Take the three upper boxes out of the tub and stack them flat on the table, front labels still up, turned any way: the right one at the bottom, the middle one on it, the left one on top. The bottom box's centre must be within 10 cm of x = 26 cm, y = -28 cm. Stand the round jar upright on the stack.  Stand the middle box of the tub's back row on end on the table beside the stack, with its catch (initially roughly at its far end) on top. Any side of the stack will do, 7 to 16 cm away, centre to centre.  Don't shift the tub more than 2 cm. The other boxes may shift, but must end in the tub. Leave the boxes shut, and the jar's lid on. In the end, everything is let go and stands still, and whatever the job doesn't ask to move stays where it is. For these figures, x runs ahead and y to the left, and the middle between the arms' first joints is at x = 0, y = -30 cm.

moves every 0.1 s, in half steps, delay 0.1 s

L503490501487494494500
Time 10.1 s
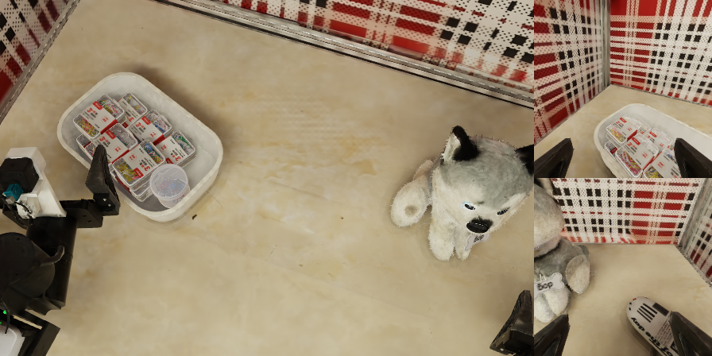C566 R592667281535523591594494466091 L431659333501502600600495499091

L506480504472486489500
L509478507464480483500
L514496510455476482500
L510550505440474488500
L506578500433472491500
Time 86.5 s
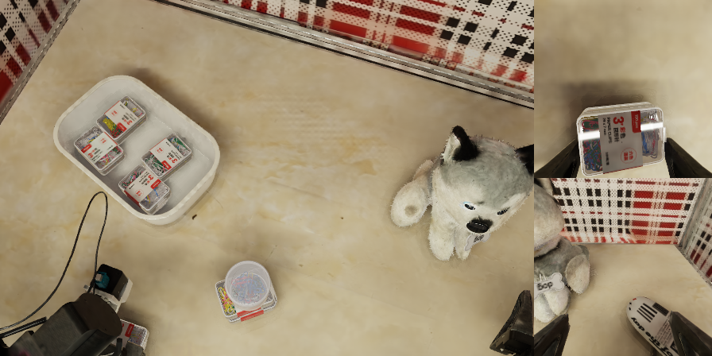C566 R592667281535523591594494465091 L446690275522593529592490461072

L509460497499506496500
L511442496497520503500
L512434493495534508500
L510448486492544518500
L506468476487550524500
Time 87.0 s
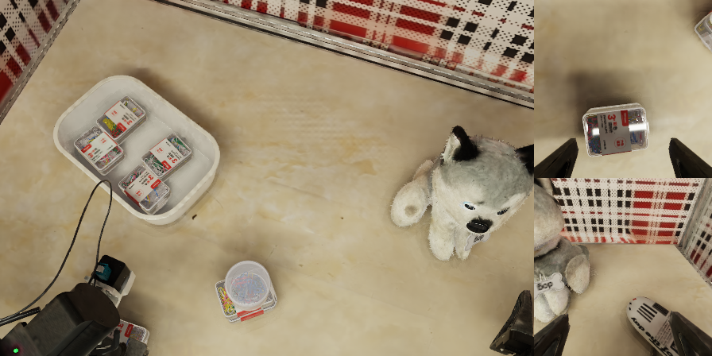C566 R592667281535523591594494465091 L448683276524592530590491457082

L502482471484554527500
L506484470484556525500
L510482471487558522500
L513484472487558522500
L511486472487558522500
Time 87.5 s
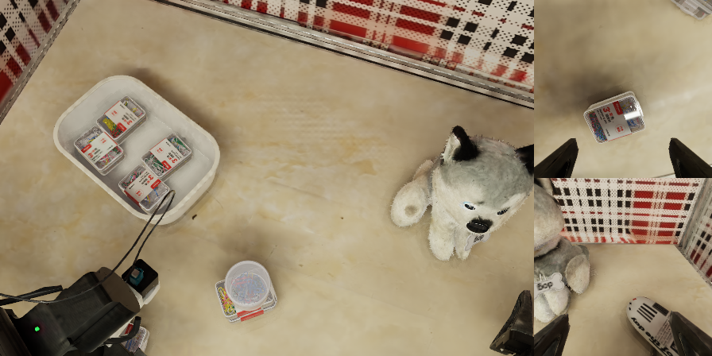C566 R592667281535523591594494465091 L449678275514597519573502432082

L510488475487556524500
L508488476487556522500
L509488478487556524500
L506488483487554524492
L507490485488554526492
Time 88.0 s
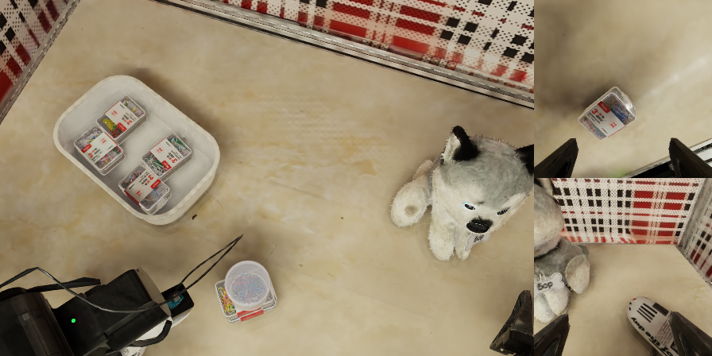C566 R592667281535523591594494465091 L452677272505599511548507413080

L505492490488554526495
L503492490488554526500
L502494493488554526500
L502494493488554526500
L503494497488556526500
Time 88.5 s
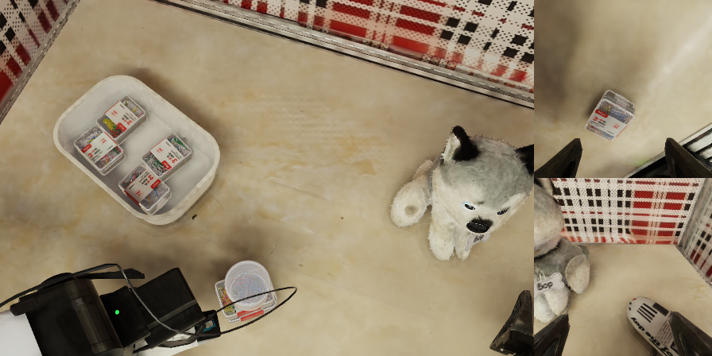C566 R592667281535523591594494465091 L454677272493599507519508402074

L502496499488556526500
L501496502486554526500
L501498502487554528500
L499498503487554528500
L499498503486552526500
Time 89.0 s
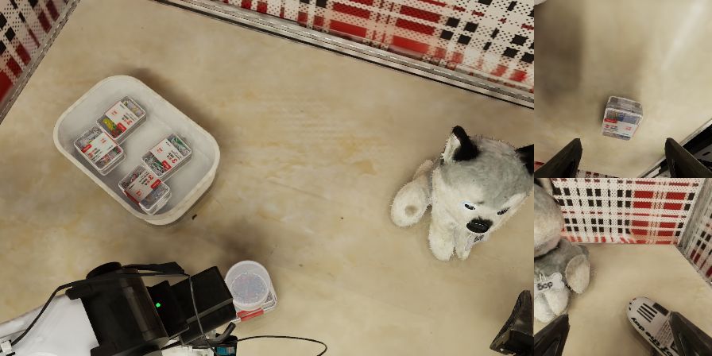C566 R592667281535523591594494465091 L456678274482598508491506401074

L496496500487540522500
L492500496489528517500
L488504492489518510500
L486508490490512508500
L487510488490508508500
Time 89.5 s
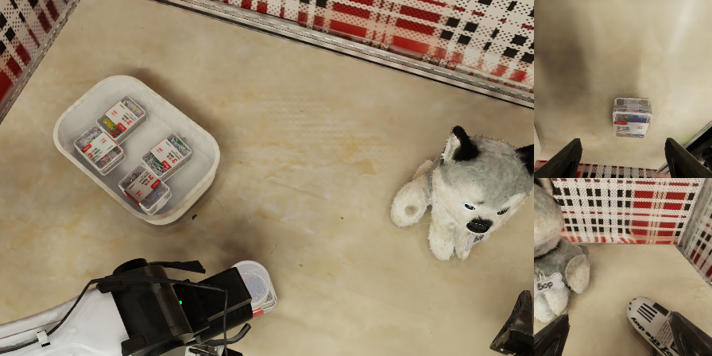C566 R592667281535523591594494465091 L457679277474596510469502405074

L487510488490506508500
L490506489491504505500
L491506488491504505500
L491506486491504505500
L491504486489504506500
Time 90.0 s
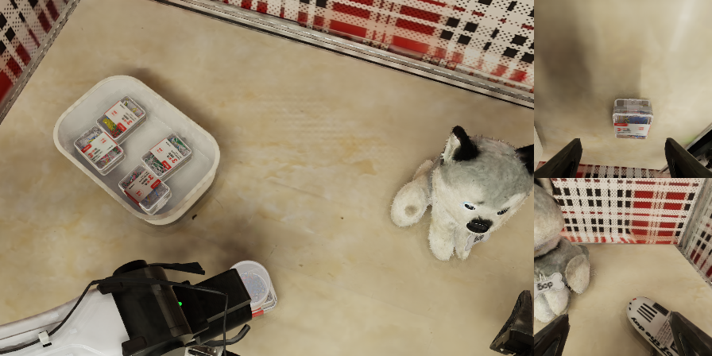C566 R592667281535523591594494465091 L457679277474596511468502405074

L489504487491502505500
L491502488491500505500
L491500488493500505500
L495500491
L498498494
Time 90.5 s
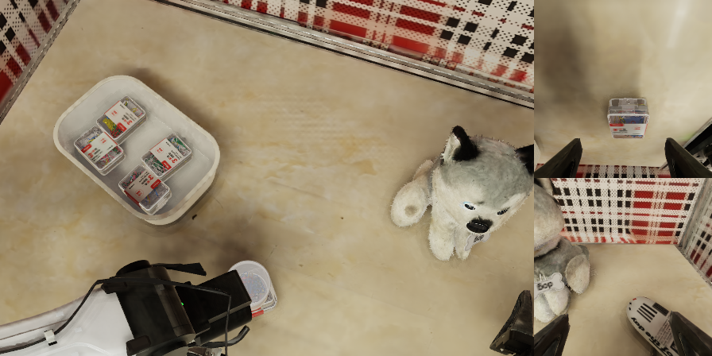C566 R592667281535523591594494465091 L456680276471595509466498406074

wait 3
L503500503
L503500503
L503500503
L503498503
L503498503
L503498503
L489522504
L475546507501502497500
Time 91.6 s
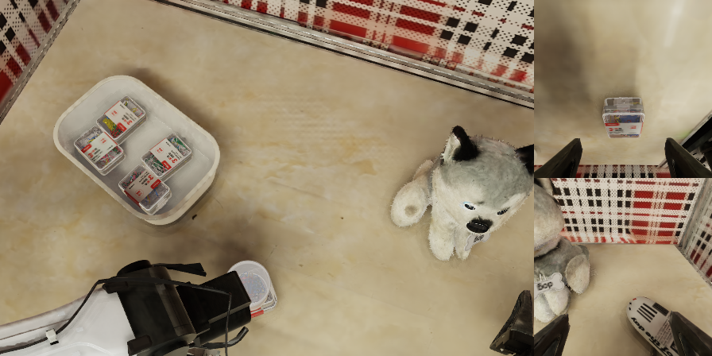C566 R592667281535523591594494465091 L455680275470595507466497406074

L469562509
L474562512
L493548515506502493500
L499540515506502493500
L499528513505502496500
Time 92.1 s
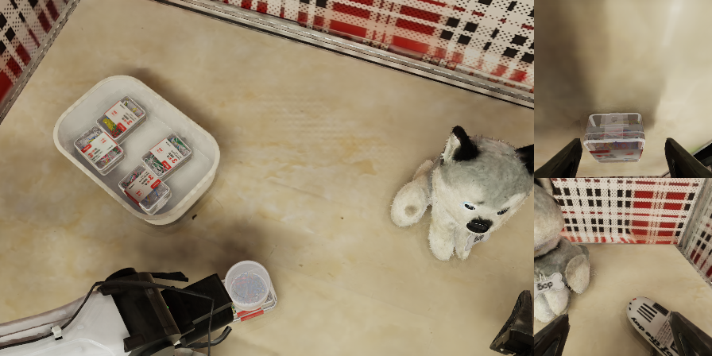C566 R592667281535523591594494465091 L450689275470595505466495406074

L498516511
L497508510
L494506507
L493506505503500501464
L493504505503500501464
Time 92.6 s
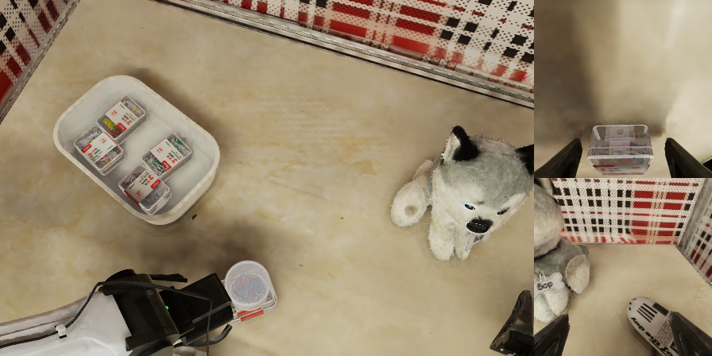C566 R592667281535523591594494465091 L451691276472596507465496406066

L493492505503500501480
L494480502503500501490
L497448503499498485490
L503414501495494470490
L511410500492492456490
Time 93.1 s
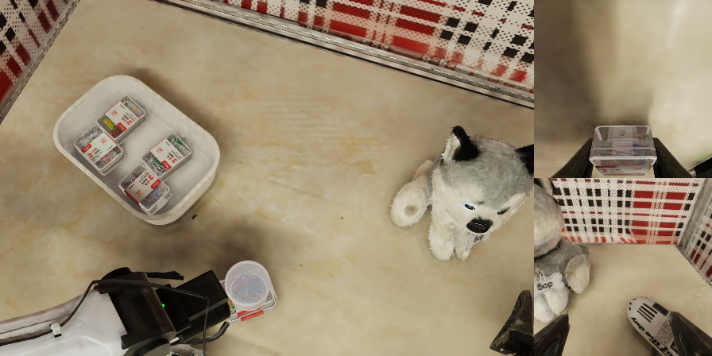C566 R592667281535523591594494465091 L450689277474596507466498406048

L520426497490494448490
L522456490485496448490
L523470487483498447490
L529480485484498444490
L538480488486500439490
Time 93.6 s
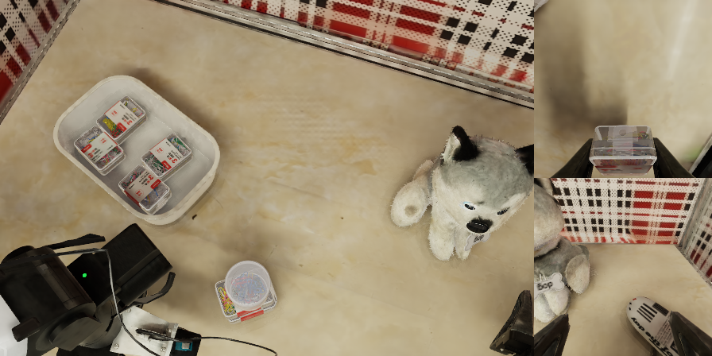C566 R592667281535523591594494465091 L450678279503600502474503403048

L544482492487500436490
L548480497488500434490
L551478498490500433490
L553476500493500430490
L554474501495500429490
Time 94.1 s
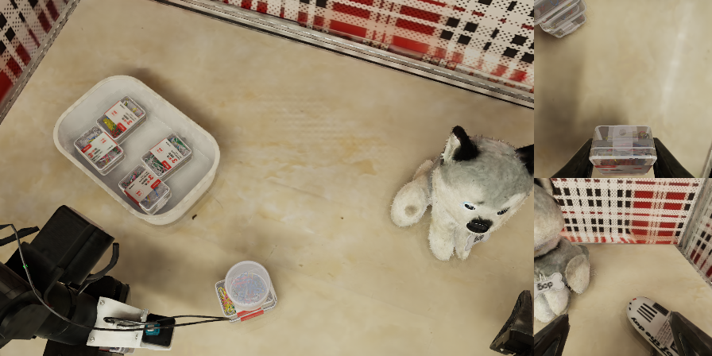C566 R592667281535523591594494465091 L451678278530595495481501402048

L555470503495500427490
L555468505496500427490
L555466505498500426490
L553464506500500425490
L552462508502500425490
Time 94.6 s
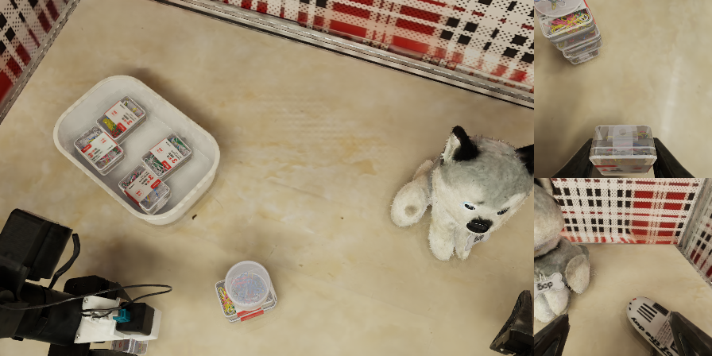C566 R592667281535523591594494465091 L455680277563577492490498401048

L549460512502500425490
L547460512502500425490
L543462512500498425490
L542458515502498425490
L533462514504500441490
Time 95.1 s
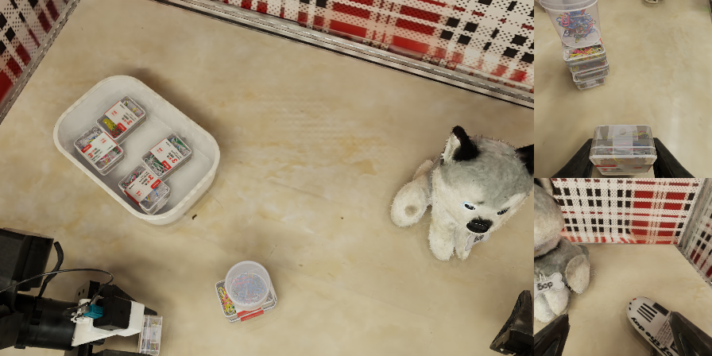C566 R592667281535523591594494465091 L460681277587550494496496400048

L524468514508502459490
L517472513509504473490
L514472510509504479490
L511472507506504483490
L510472503505506485490
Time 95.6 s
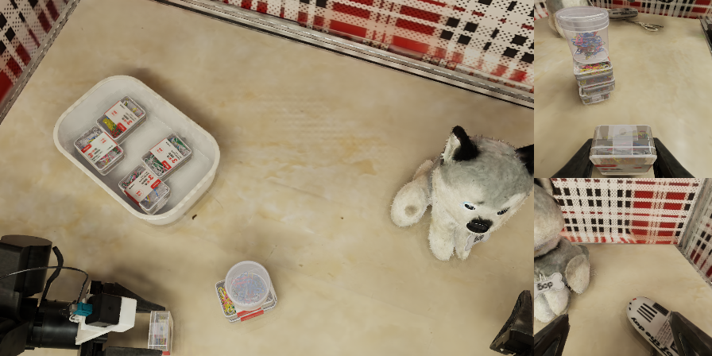C566 R592667281535523591594494465091 L462681279593536497497497400048

L508474499503506486490
L510474498501506487490
L510474498501506487490
L508476499501504487490
L506482500503504490490
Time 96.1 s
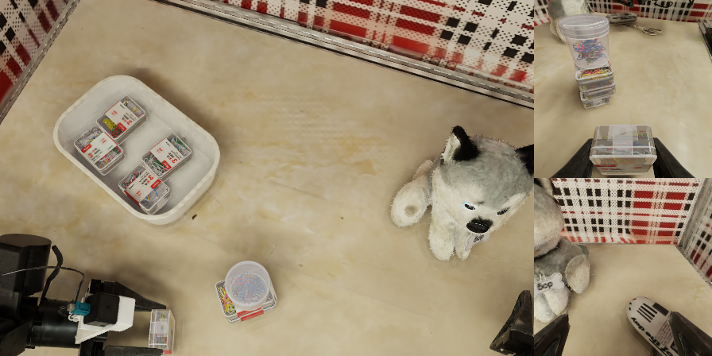C566 R592667281535523591594494465091 L463680279594533496497498400048

L504488500502502493490
L503494501
hold
hold
hold
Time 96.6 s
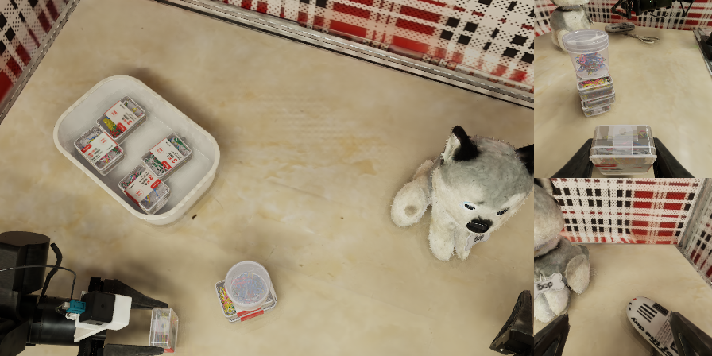C566 R592667281535523591594494465091 L464678279596529495495499400048

hold
L499512498
L499524498
L499530498
L499530496
L500520500
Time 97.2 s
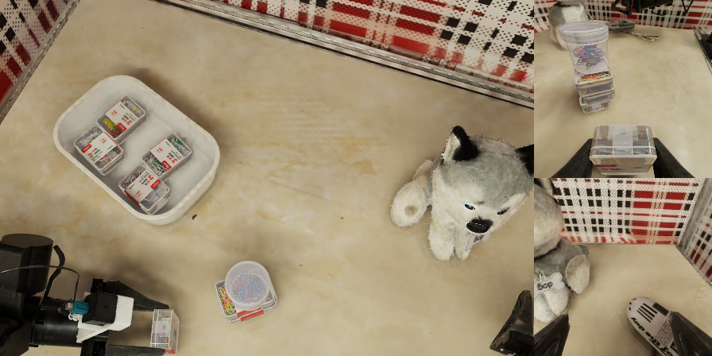C566 R592667281535523591594494465091 L464680279596529495495498400048

L499516503
L500512500
L499510498
L497510497501500504526
L497508497500500504526
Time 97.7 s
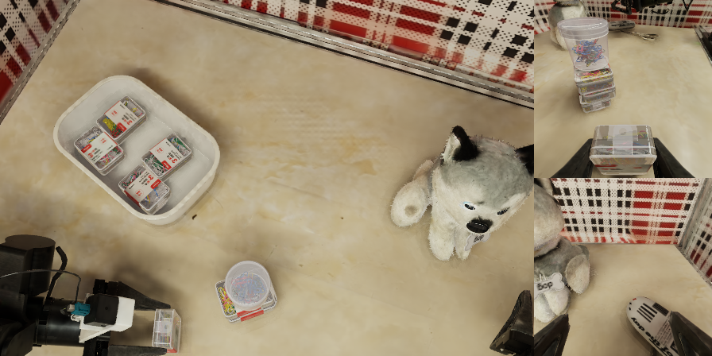C566 R592667281535523591594494465091 L464682279596528495495500400048

L478494498500500504518
L459478498
L451442501
L455418487
L462402467492508501500
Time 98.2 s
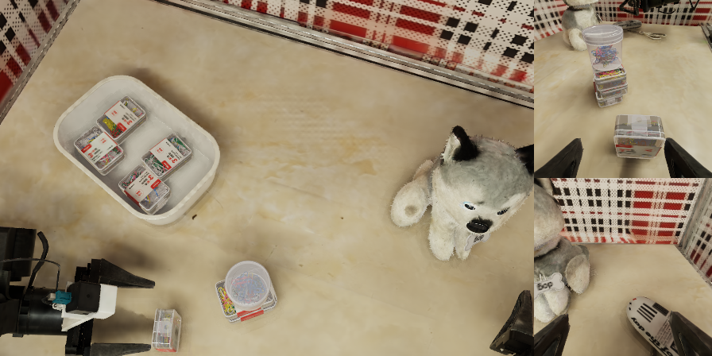C566 R592667281535523591594494465091 L458676284595530499498504400073

L465396457485508499500
L477428455482506498500
L488460455482506498500
L497486456483506500500
L498492471487504500500
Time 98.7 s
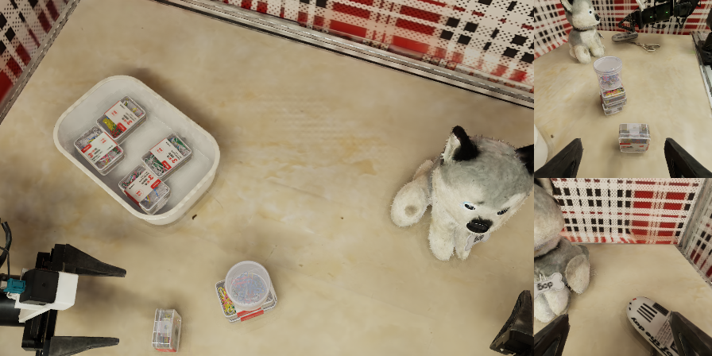C566 R592667281535523591594494465091 L453663282595530497496504400073

L498494482492502501500
L498496488494500500500
L499496492
L498498494
hold
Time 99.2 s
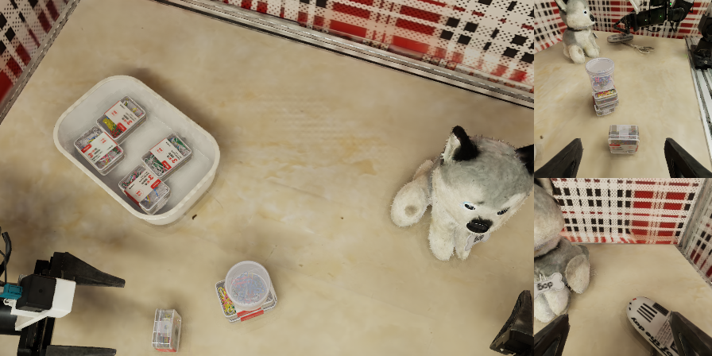C566 R592667281535523591594494465091 L453662280595529495495500400073

hold
hold
hold
hold
hold
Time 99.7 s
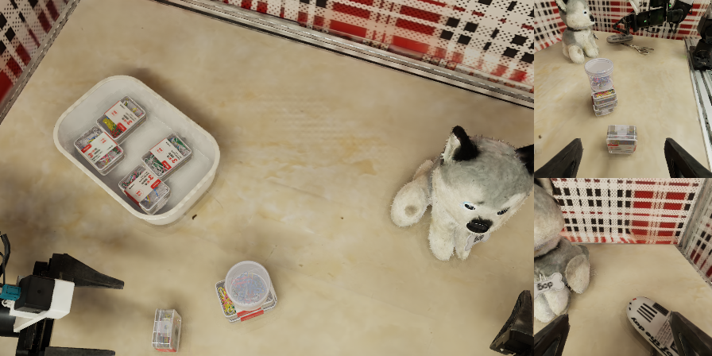C566 R592667281535523591594494465091 L453662279596529495495499400073

hold
hold
hold
hold
hold
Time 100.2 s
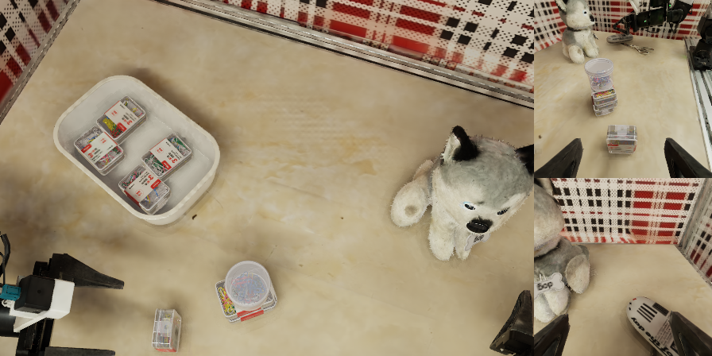C566 R592667281535523591594494465091 L453662279596529495495499400073

hold
hold
hold
hold
hold
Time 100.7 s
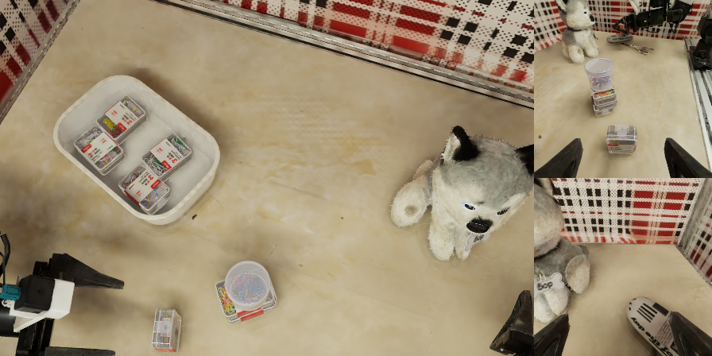C566 R592667281535523591594494465091 L453662279596529495495499400073

done
